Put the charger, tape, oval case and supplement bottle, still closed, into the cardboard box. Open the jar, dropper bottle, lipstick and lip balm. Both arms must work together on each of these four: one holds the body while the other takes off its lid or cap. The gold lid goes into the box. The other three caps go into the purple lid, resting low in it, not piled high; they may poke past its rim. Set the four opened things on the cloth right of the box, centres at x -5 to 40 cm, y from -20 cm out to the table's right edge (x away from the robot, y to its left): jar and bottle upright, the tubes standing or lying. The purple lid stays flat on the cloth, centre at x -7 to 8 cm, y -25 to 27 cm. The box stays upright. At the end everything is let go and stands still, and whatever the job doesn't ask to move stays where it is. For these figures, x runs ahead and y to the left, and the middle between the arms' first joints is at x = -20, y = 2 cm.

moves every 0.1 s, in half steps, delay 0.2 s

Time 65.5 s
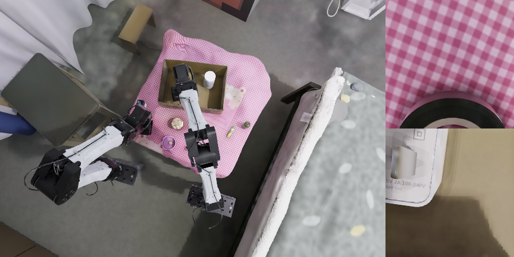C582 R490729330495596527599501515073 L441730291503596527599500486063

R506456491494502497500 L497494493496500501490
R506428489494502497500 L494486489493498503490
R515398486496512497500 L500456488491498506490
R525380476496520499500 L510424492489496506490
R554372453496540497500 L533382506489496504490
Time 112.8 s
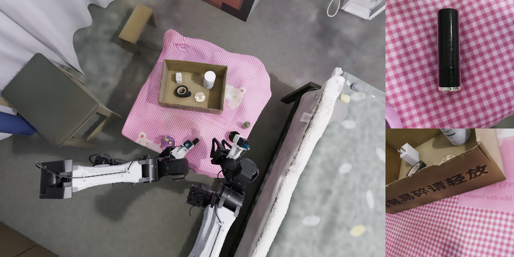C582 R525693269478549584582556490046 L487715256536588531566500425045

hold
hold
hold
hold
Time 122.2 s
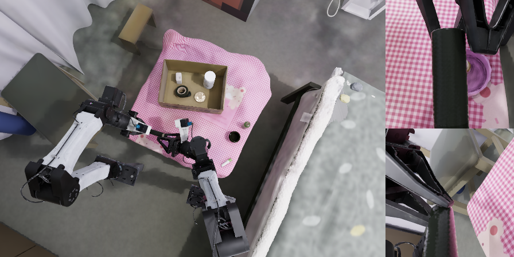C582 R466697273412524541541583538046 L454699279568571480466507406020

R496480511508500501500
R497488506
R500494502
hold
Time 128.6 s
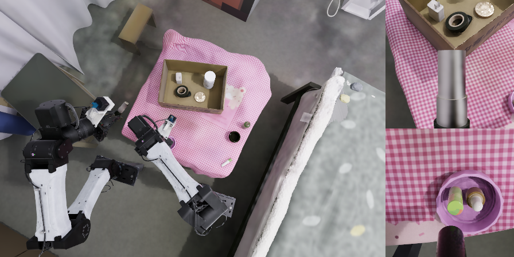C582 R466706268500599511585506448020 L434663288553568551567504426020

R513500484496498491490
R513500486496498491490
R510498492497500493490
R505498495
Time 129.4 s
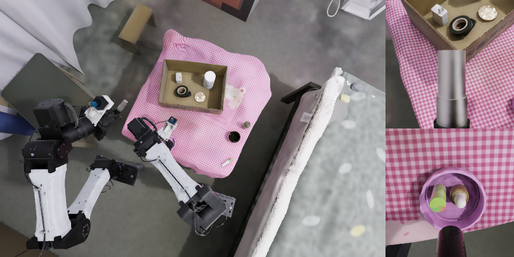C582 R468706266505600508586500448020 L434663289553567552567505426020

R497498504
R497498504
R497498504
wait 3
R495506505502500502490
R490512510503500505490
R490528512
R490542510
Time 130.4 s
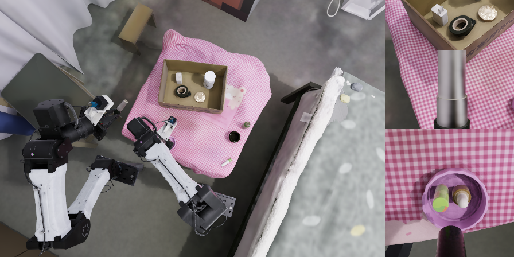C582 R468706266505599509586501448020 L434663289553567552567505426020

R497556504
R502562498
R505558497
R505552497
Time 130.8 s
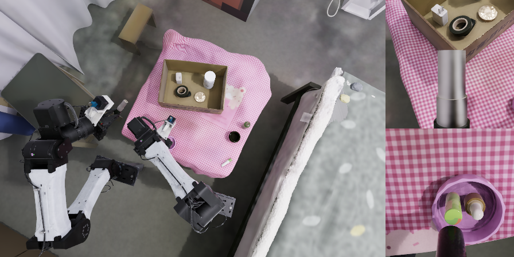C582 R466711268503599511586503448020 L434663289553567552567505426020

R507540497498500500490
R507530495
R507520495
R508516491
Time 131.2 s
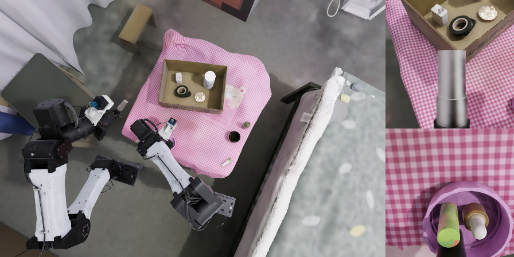C582 R467717268504599510586502448020 L434663289553567552567505426020

R507512493
R507512493
R508510491
R508512491
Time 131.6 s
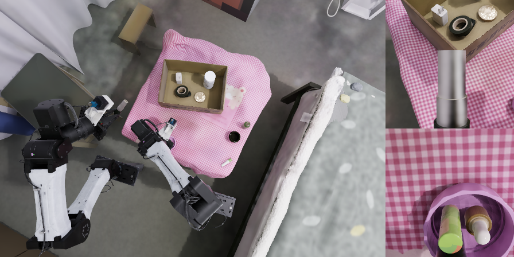C582 R467718268503599511586503448020 L434663289553567552567505426020

R507508493
R505504497
hold
hold
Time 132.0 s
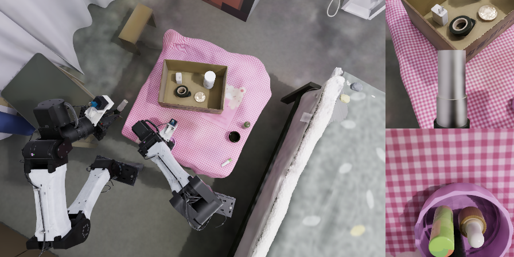C582 R467720267504599510586501448020 L434663289553567552567505426020

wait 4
R498498498498498500514
R498498498498498500512
R498498498498500500510
hold
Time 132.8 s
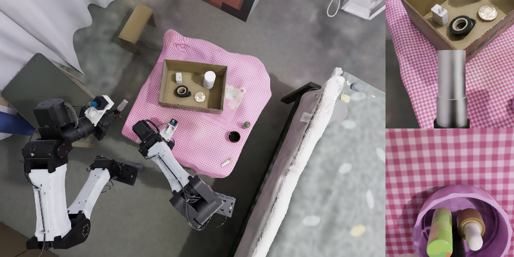C582 R468720267504599510586501448026 L434663289553567552567505426020

hold
hold
R502490498
R503482496498500498500
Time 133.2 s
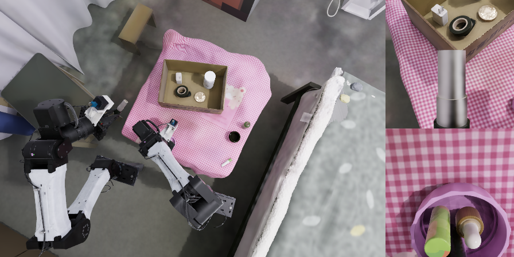C582 R468720266504600509586501449031 L434663289553567552567505426020

R514456492499498496500 L510508502500496502490
R522432490499496496500 L519516506499494504490
R552410483505490495500 L555532500499500504490
R580396476511486494500 L578552496499502504490
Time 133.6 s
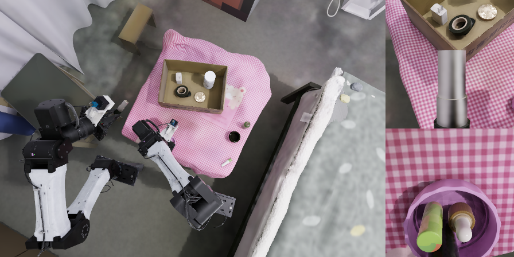C582 R469718265506600507586498449031 L435663289553568551566506425020

R613396464518482491500 L606562487499510506490
R637410454519480485500 L614560489501512504490
R650426447518478479500 L622558492504514503490
R650432449521476475500 L625562495502516502490
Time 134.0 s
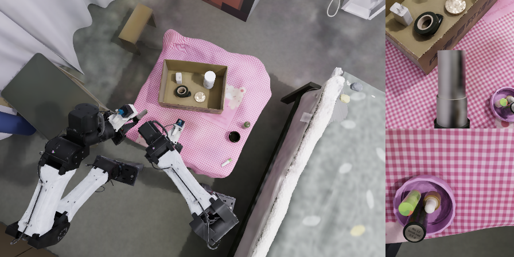C582 R479702262504599514588503453031 L450671283557572541553506416020

R646436450521472473529 L632564492502518502490
R644436450522468471529 L638558489504520499490
R635436452519468473515 L637558485504522499490
R629434453517466475500 L636556481502522498490
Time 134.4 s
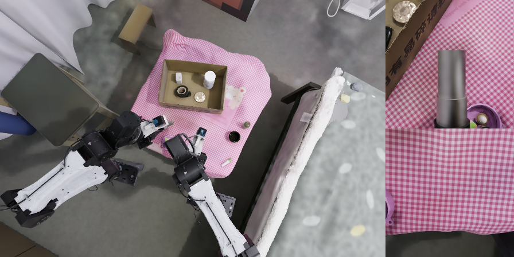C582 R502690255509596527592503461052 L471683278558577528536506407020

R618436457517472477500 L632560478502524500490
R607436463516476481500 L635556474500526500490
R576442476515482486500 L639546475500526498490
R551454489512488490500 L639544473500528498490
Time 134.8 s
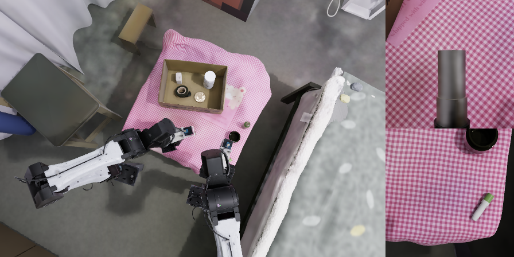C582 R525679246516591537594498465059 L491697271556582515520504402020

R520472502509488494500 L636548467500530502490
R507482507509492498500 L633554462497534504490
R500484510511494498500 L631558462497534504490
R500484510511496498500 L627560463495532503490
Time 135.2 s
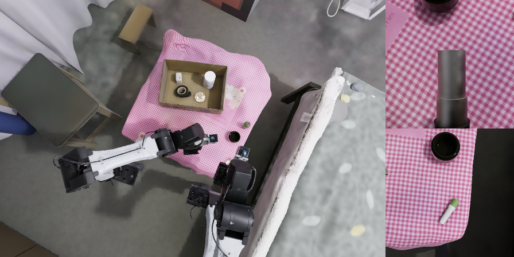C582 R534674242521589540593494465059 L512707267553585505504503400020

R500484510511498498500 L606562469498526502490
R500484510511498498500 L584566473498520500490
R500484510511500498500 L544566480498512500490
R500486510511500498500 L523564488498508500490
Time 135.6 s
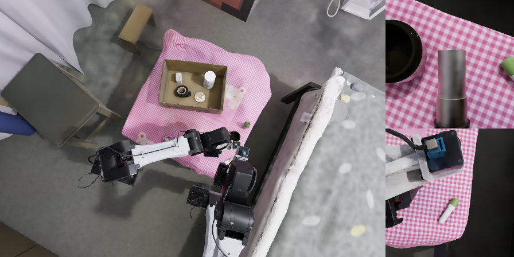C582 R534674242520589540594494466059 L532717262551586496489502401020

R500488512508500500500 L510548492
R500492510506500499500 L503536493498502500490
R500496508 L500528492
R501500504 L494526491
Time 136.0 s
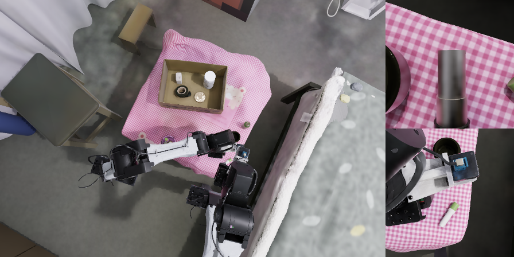C582 R534672243521588543594494466059 L536724261550586495486502401020

L492526490
L492526490
L492526490
L492526490
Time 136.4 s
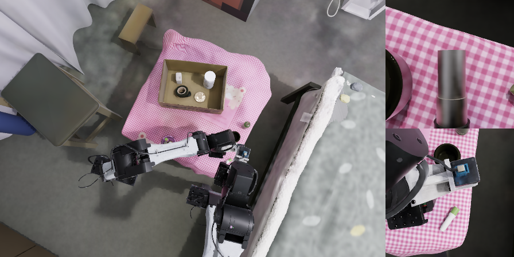C582 R534671244521587545594494466059 L537724262551586495486502401020

L492524490
L493516493
L499506496
hold
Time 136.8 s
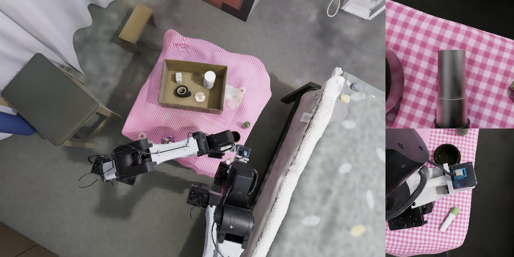C582 R534671244521587545594494466059 L536728261549587494486501401020

hold
hold
hold
hold
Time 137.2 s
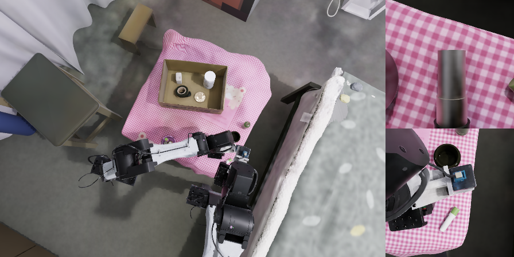C582 R534671244521587545594494466059 L536728260550587493485501401020

L500498500500500500517
L500498500500500500517
L500498500500500500515
hold
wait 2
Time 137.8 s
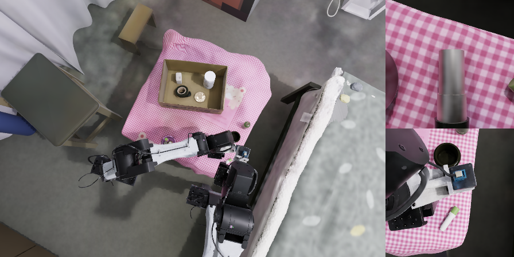C582 R534672244521587544594494466059 L536728260550587493485501401036

L496492499
L494486499499500504500
L473468503499496508500
L456448506498494512500
L419428517499484514500
L389410526501478516500
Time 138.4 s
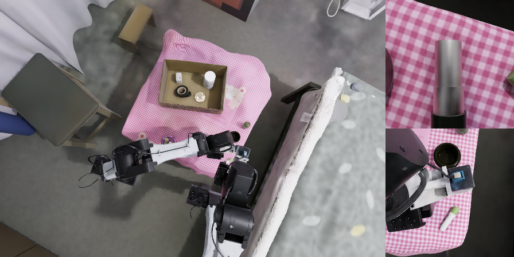C582 R534672244521587544594494466059 L534729260546588492485499401036

L354412532502470521500
L336424539503464527500
L321440532502462533500
L315448520501462537500
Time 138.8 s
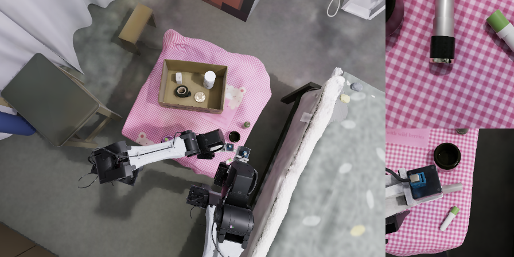C582 R534672244521587544594494466059 L519717261541591495493497400036

L312448516499462536524
L310446513499462536524
L320446515500464533513
L330450515500466531500
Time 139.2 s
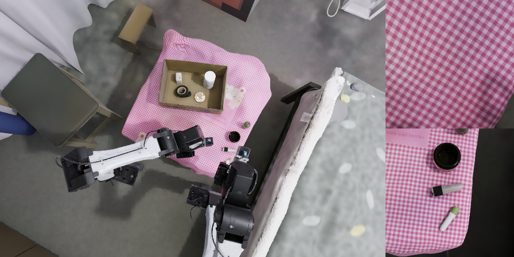C582 R534672244521587544594494466059 L495707263530596500510497401053

L369462516502472523500
L404472515501478516500
L437486509502486513500
L456496506502492511500
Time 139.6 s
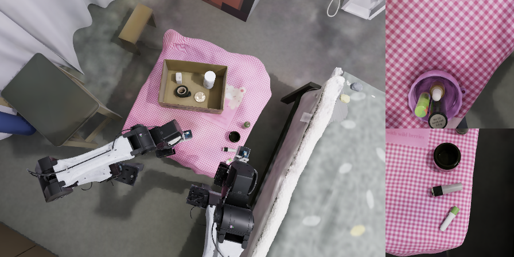C582 R534672244521587544594494466059 L475699265522598503525498403060

L467498504502494509500
L473498505503494507500
L475496505503494507500
L475496505503494507500
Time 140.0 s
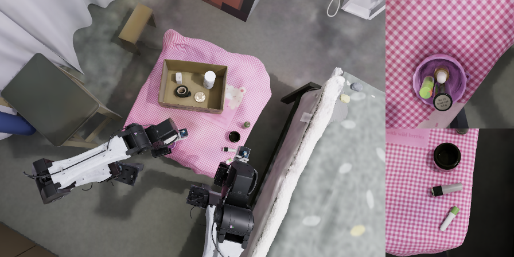C582 R534672244521587544594494466059 L472698266519598503527497404060

L479496506503496505500
L485498503
L493500503
hold
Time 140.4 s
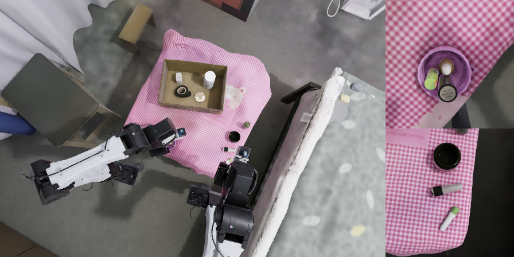C582 R534672244521587544594494466059 L469697266517598504529499404060

hold
hold
hold
hold
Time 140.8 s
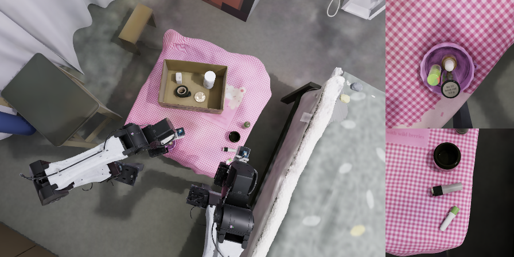C582 R534672244521587544594494466059 L468697266516599505529500404060

hold
hold
hold
hold
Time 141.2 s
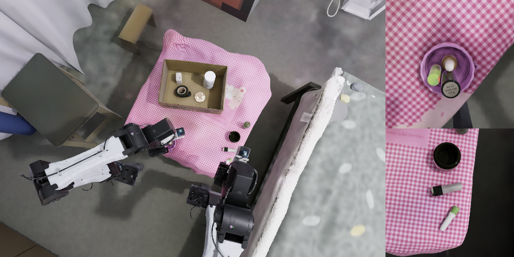C582 R534672244521587544594494466059 L468697266516599505529500404060

hold
hold
hold
hold
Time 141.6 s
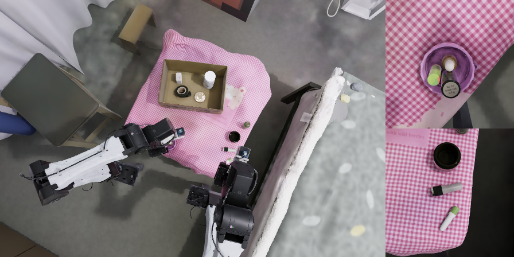C582 R534672244521587544594494466059 L468697267516599505529500404060

hold
hold
hold
hold
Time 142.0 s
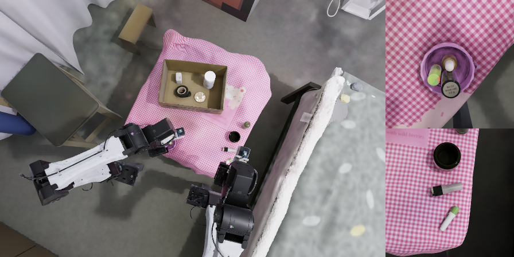C582 R534672244521587544594494466059 L468697267516599505529500404060

done
